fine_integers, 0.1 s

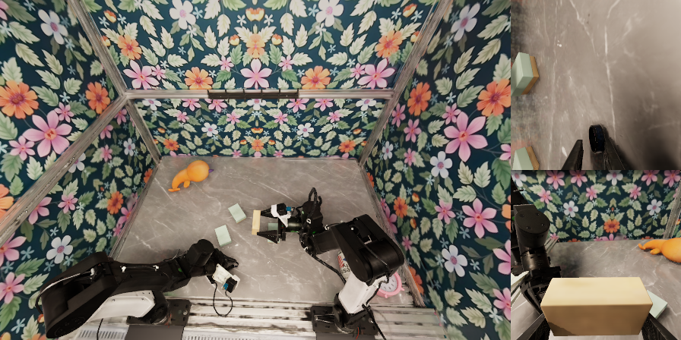R 261 -34 156, 4 100 -5, 100 -4 -2, 75. L 160 76 21, 32 -66 -68, -64 38 -67, 19. Camera -103 -46 853, 67 5 -74, 4 -100 -3
26129,-3353,15553,-12820,-12086,-11994,7506,15990,7582,2063,-12132,26029,-12594,1930

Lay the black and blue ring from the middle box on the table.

26146,-3354,15551,-12828,-12082,-12002,7244,15956,7570,2079,-12142,26041,-12570,1959
